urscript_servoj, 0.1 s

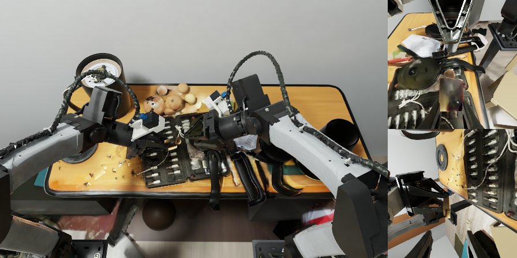R joints 25 86 59 -30 -50 42, 260 -35 180, -1 84 -54, -2 -54 -84, 43. L joints -23 88 50 -18 54 48, 260 44 147, -1 -88 -48, -100 0 2, 27. Camera -78 -37 826, 49 0 -87, 0 -100 0
servoj([0.4390, 1.5044, 1.0357, -0.5261, -0.8704, 0.7323]) # right
rq_move(138) # right
servoj([-0.3938, 1.5287, 0.8773, -0.3169, 0.9492, 0.8457]) # left
rq_move(181) # left

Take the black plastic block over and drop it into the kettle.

servoj([0.5097, 1.5434, 1.0219, -0.4063, -0.8282, 0.8218]) # right
rq_move(137) # right
servoj([-0.3938, 1.5287, 0.8773, -0.3186, 0.9492, 0.8457]) # left
rq_move(201) # left
